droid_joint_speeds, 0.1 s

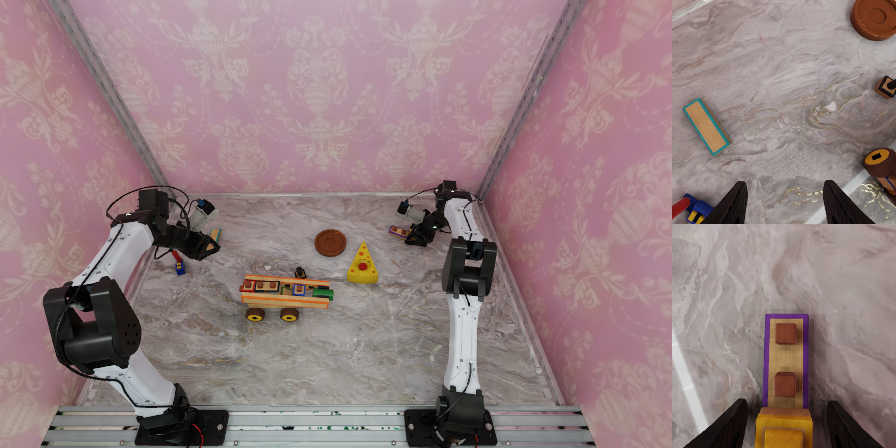R joints -8 153 139 -66 -30 -70, 551 -300 16, 22 47 -86, 90 -43 -1, 60. L joints 10 101 84 -49 27 40, 420 306 151, 43 -38 -82, -60 -80 6, 55. Camera -114 -57 872, 64 1 -77, 0 -100 -1

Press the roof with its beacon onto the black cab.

[0.01, 0.00, -0.01, 0.01, 0.00, 0.01, 0.34, 0.00, 0.00, 0.00, 0.00, 0.00, 0.00, 0.40]
